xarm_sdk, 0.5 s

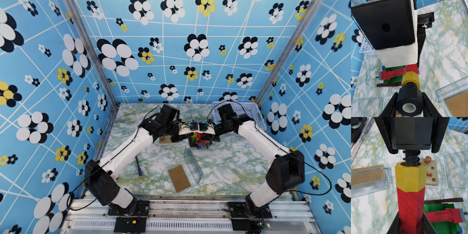R 307 -64 211, 3 75 -66, 97 12 19, 26. L 289 7 269, 25 -72 -65, -94 -3 -33, 29. Camera -124 65 896, 64 1 -77, 1 -100 0
right.set_servo_cartesian([307.2, -64.3, 211.0, 164.0, -46.6, 108.9])
right.set_gripper_position(232)
left.set_servo_cartesian([289.2, 7.1, 268.7, -152.9, -43.1, -107.7])
left.set_gripper_position(262)

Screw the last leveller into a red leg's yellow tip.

right.set_servo_cartesian([309.1, -64.7, 210.8, 163.2, -46.4, 110.0])
right.set_gripper_position(0)
left.set_servo_cartesian([287.8, -0.9, 269.1, -129.0, 0.6, -162.8])
left.set_gripper_position(0)
